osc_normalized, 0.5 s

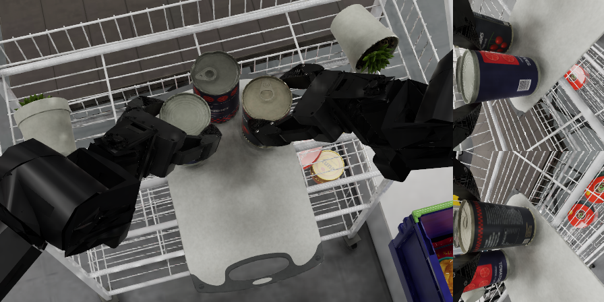R 528 -94 134, 50 44 -75, -64 77 2, 74. L 537 16 139, 47 -46 -75, 69 73 -2, 73. Camera 153 70 1093, 31 -9 -95, -28 -96 0

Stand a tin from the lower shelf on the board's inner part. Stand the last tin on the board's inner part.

[0.005, -0.001, -0.018, 0.004, -0.004, -0.002, 0.14, -0.003, 0.002, -0.024, 0.000, 0.000, 0.000, 0.17]
